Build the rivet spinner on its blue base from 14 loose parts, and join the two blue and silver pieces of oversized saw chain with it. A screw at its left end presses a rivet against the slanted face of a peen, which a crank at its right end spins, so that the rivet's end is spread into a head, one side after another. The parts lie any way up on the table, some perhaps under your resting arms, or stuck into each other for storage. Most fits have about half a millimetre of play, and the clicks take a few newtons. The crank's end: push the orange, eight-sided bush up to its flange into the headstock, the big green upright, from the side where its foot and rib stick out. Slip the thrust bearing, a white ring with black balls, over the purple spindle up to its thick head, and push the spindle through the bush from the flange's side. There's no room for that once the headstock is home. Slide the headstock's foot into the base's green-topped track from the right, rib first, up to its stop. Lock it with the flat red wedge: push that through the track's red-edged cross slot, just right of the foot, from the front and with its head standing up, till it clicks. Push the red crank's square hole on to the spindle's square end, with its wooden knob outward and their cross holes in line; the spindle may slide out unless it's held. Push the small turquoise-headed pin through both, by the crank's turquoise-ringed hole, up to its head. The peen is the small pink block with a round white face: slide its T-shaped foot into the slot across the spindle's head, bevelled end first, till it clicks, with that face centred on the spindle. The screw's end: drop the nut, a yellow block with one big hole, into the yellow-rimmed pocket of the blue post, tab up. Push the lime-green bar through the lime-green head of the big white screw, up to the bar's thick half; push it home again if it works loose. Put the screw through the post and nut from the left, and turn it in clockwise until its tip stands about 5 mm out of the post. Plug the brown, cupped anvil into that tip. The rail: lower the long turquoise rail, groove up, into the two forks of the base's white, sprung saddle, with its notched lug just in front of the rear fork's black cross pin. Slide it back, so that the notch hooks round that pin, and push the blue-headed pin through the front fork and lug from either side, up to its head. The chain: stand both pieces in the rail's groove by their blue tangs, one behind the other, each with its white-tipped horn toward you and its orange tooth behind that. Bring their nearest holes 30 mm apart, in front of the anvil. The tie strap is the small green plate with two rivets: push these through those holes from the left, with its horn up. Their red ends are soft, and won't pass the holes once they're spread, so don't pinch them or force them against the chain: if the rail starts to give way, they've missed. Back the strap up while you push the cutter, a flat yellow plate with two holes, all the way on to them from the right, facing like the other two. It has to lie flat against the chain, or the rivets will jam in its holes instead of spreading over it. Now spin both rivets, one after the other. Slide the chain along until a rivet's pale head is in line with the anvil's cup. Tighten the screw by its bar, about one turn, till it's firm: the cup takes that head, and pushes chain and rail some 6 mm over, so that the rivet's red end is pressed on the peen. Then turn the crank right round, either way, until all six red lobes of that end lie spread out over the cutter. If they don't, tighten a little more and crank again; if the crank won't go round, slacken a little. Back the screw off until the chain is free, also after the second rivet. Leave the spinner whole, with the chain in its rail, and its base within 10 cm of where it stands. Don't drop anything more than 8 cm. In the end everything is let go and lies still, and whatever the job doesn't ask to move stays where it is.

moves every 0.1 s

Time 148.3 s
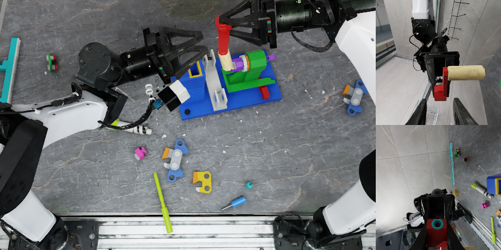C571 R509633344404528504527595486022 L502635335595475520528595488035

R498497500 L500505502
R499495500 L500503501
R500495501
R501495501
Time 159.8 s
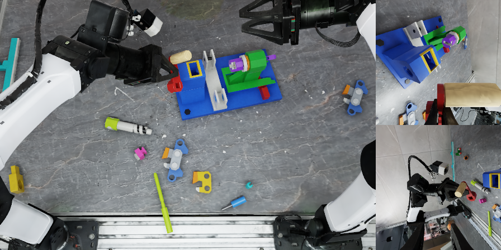C571 R518629343404526503526596488034 L487664334575565512566427484006

L472520476473488502496
L472520476473488502496
L472521475473488502496
L473521474473488502496
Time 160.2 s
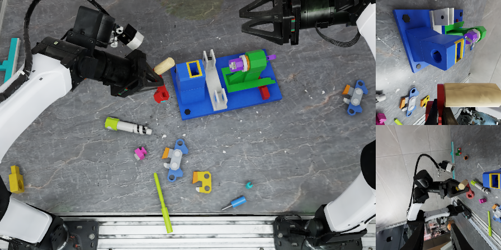C571 R518629343404527503526596488034 L478670331572569506568427510006

L473521474472488502496
L474522474472488502496
L474524474471488502496
L474527472470488503496
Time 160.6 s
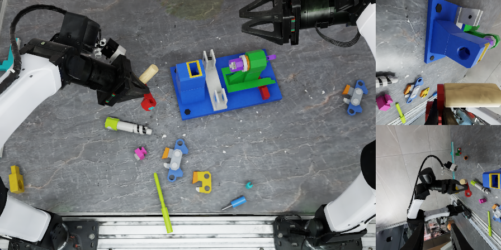C571 R518629343404527503526596488034 L470675328571570500566433534006

L474529472468488503496
L474530471468488503496
L474529470468489502496
L474528469467489502496
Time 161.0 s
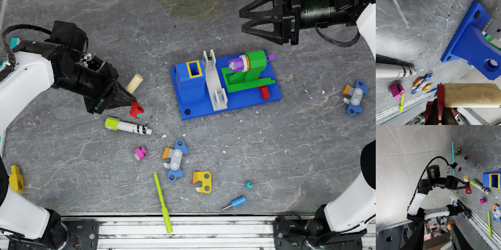C571 R518629343404527503526596488034 L461683326570571493561445557006

L475527469467489502496
L476526468467488502496
L476524467467488502496
L484516470474492501496
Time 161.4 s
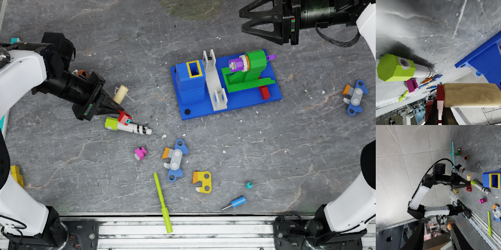C571 R518629343404527503526596487034 L453691323570570485554462575006

L493509474481496501496
L500503476486499500496
L502501477488499500496
R496504497507497497521 L502501478489499500496
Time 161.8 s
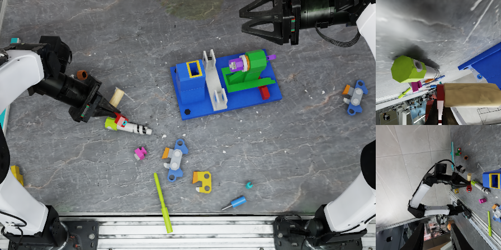C571 R518629343404527503526596488039 L451692322570569483552466579006

R491509494514495495521 L502501478489500500496
R487513490521492493511 L501500482491500500496
R483515487524490492500 L501498488494500500496
R486509487519492494500 L501499492496500500496
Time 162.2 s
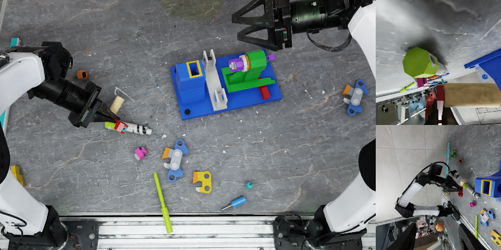C571 R515634343405533502533595502055 L451692318570568478552473581006

R488504488520492494500 L501499496
R491501488521493495500
R490501487521493495500
R492499488516494497500
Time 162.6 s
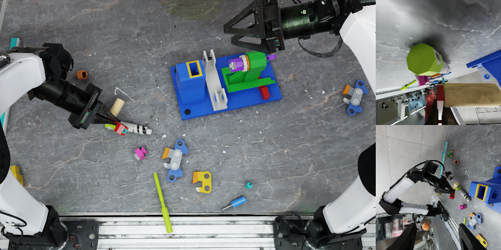C571 R512637341407537501537591518055 L451692316570567477552475582006

R493497490514494497500
R493498490514494497500
R492499489514494497500
R491500488514494497500
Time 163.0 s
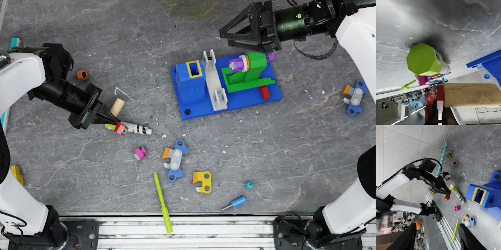C571 R511639340408540501539588529055 L451692316570567477552475582006

R492499488514494497500
R494497489511495498500
R496495491509497499500
R497494491506498500500
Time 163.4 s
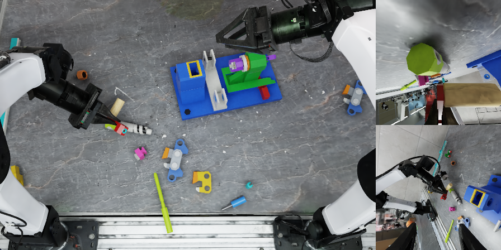C571 R510640339409542501540584536055 L451692316570567477552475582006

R497494492505498500500
R497493492504498501500
R497493491504498501500
R497494492503498501500
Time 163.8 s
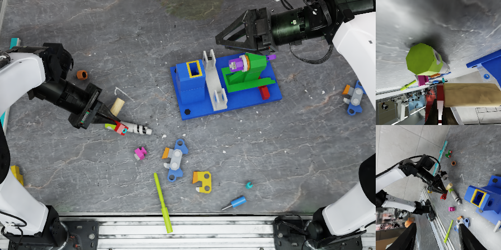C571 R509639338409542502540584538055 L451692317570567477552474582006

R498495495
R499498499
hold
hold
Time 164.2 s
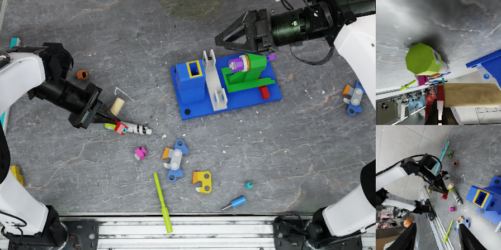C571 R509638337409542502539583540055 L451692317570567477552474582006

R495506497507497498500
R490510494514493496500
R487514491520491494500
R486513491523490493500
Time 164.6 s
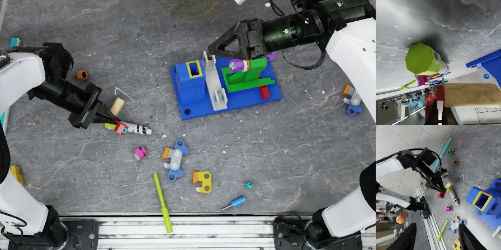C571 R505642334411545499538577552055 L451692317570567477552474582006

R488512493526490493500
R488511495527490493500
R488513495527490493500
R488514496527490493500
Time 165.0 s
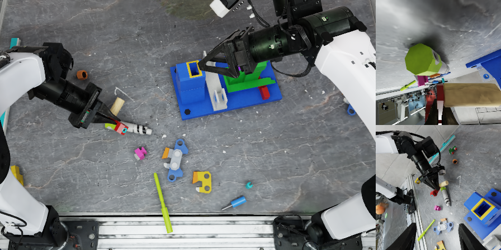C571 R501646330414550500534560573055 L451692317570567477552474582006

R488514496527490493500
R488513497527490494500
R488513497527490494500
R488512497528490494500
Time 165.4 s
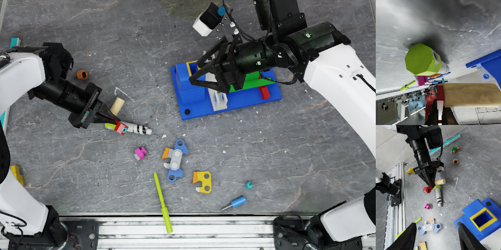C571 R496651327417555502527538588055 L451692317570567477552474582006

R487512497528489494500
R487511498528489494500
R487511498527489494500
R488512498527490495500
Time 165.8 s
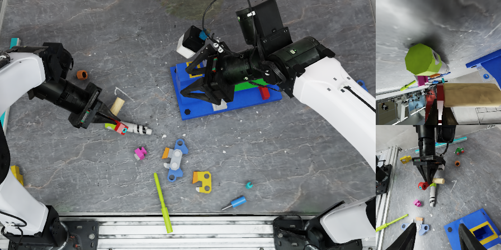C571 R492656324419559504515514598055 L451692317570567477552474582006

R488512498527490495500
R487512498527490495500
R486510499528490495500
R486510499528490495500
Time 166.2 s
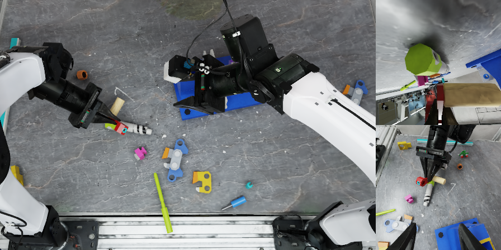C571 R487661320422562508502489599055 L451692317570567477552474582006

R486510499527490495500
R487510500527490496500
R486510500527490496500
R486510499527490496500
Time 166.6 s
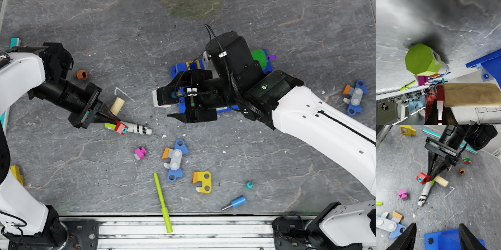C571 R482666317424563512487466593055 L451692317570567477552474582006

R485509499528490496500
R485509500528490496500
R486509500528490496500
R485509500527490496500
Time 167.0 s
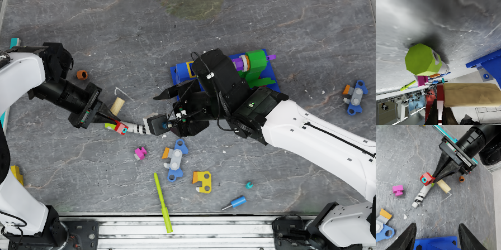C571 R478670314424563517472445579055 L451692317570567477552474582006

R485510500527491496500
R484512500527491496500
R484514500527491496500
R484516500526491495500
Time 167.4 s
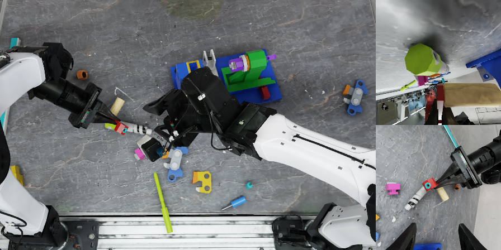C571 R473672311424560523461428558055 L451692317570567477552474582006

R483519500526491495500
R483521500526492494500
R484521500524493494500
R486517502522494495500
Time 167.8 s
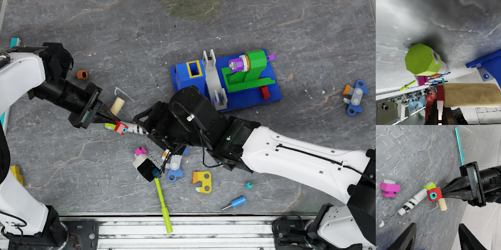C571 R468677308424558528451420534055 L451692317570567477552474582006

R488514504519495497500
R493511506513498498500
R494511505511499498500
R494511503509499498500
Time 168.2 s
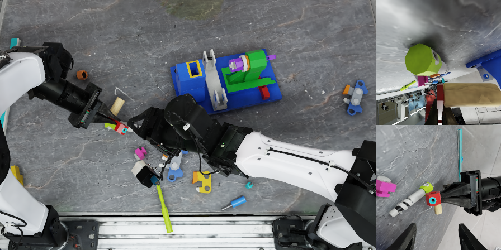C571 R465678308423555532448417519055 L451692317570567477552474582006

R493513501509499497500
R494515501509499497500
R494516501509499497500
R496514503507500497500
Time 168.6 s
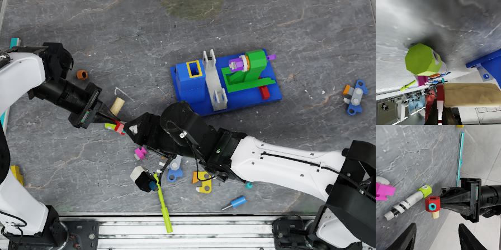C571 R463680306422554533446416509055 L451692317570567477552474582006

R497512504505501498500
R499510505503502498500
R500509504
R501510504
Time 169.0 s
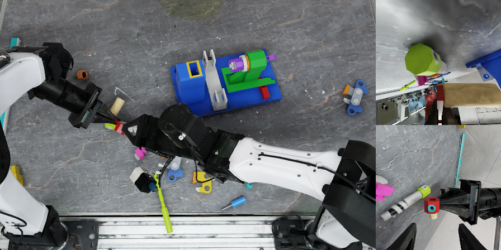C571 R462680306422553534445416505055 L451692317570567477552474582006

R501511503
R500510503
R501507502
R500502501
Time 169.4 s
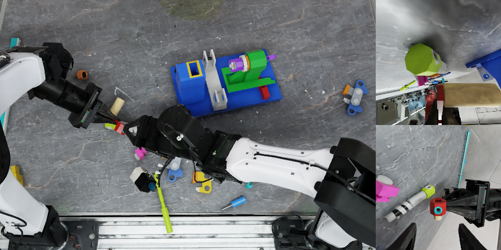C571 R463683307424555535444418506055 L451692317570567477552474582006

hold
hold
hold
hold
R493504503
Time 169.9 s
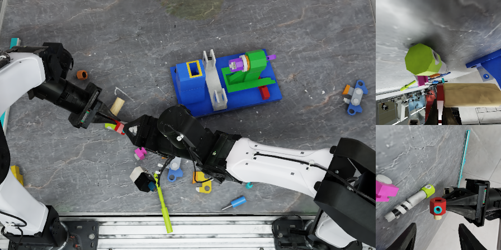C571 R463683307424554536444417506055 L451692317570567477552474582006

R488508505
R485510507499500500500
R485503507
R485495508500500503500
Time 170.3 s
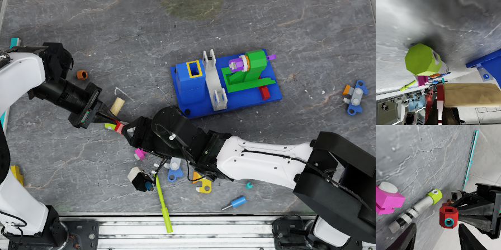C571 R460688308426557534442419508055 L451692317570567477552474582006

R485493507501500504500
R485495506501499503500
R487498505
R487498505
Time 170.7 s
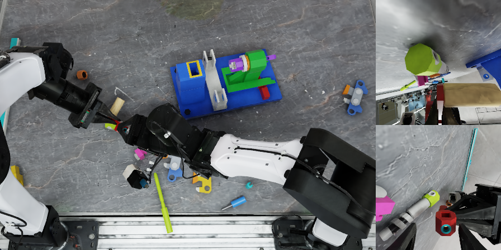C571 R458689310425556535443419508055 L451692317570567477552474582006

R488496504
R488495504
R491495504501500502479
R492494503501500502479
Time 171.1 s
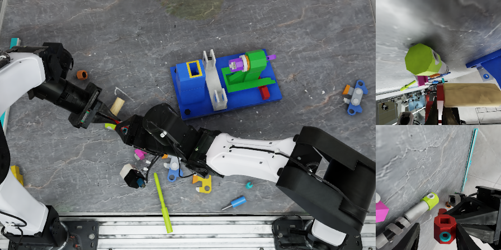C571 R456690310424556535443418508040 L451692317570567477552474582006

R494493503501500502488
R496497502
R497497502
R497497502
R497497502500500501490
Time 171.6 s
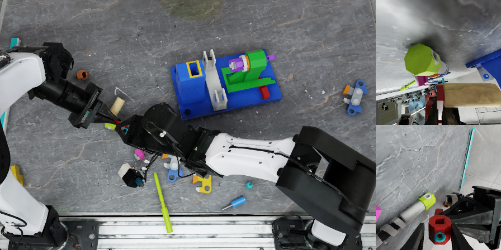C571 R455689310424555535444417507032 L451692317570567477552474581006

R497498502500500500490
R499500501500500500495
hold
hold
hold
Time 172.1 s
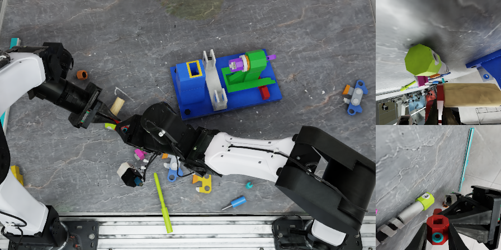C571 R455688311424554535444417507027 L451692317570568477552474581006

R500500501500500500474
R500499501500500500474
R500500500500500500475
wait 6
L500500499500500499514
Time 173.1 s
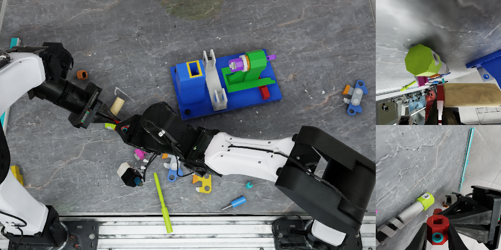C571 R455689311424555535444417507027 L451692317570568477552474581006

L500500499500500499514
L500500499500500499511
hold
hold
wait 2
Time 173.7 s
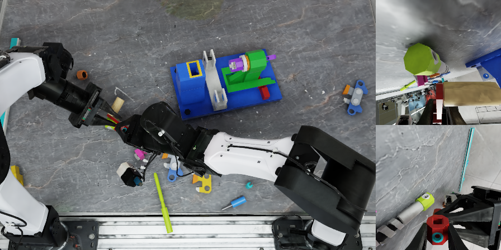C571 R454689311424555535444417507027 L451692317570567477552473581018

hold
L493494501
L485487503
L479480505
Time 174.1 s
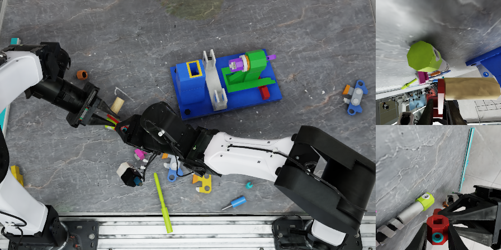C571 R454689311424555535444417507027 L449690317571567477551473581018

L475477508
L483484503
L490493498498502502500
L496501495497502502500
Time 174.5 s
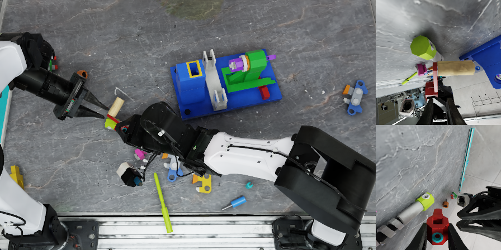C571 R454689311424555535444417507027 L445684319572566479550471582018

L496503497498501503500
L496503499499501503500
L497503499499501503500
L497503500499501503500
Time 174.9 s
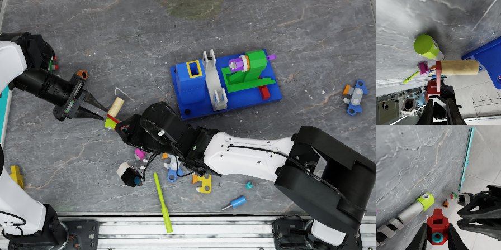C571 R454689311424555535444417507027 L445684319571566478551473581018

L498502501
R509488504498502500490 L498502501
R518477508497504499490 L499502501
R525467511496505499490 L500502500
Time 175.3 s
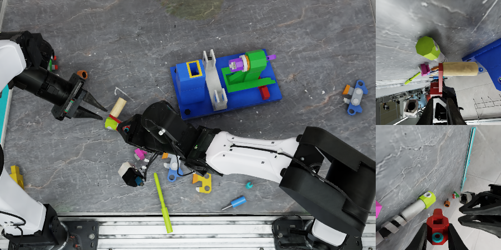C571 R457687311425556535443418509027 L444685319570568477552473581018

R528458513496507500490
R529459513495507500490
R527465510494506499490
R527465510493505499490
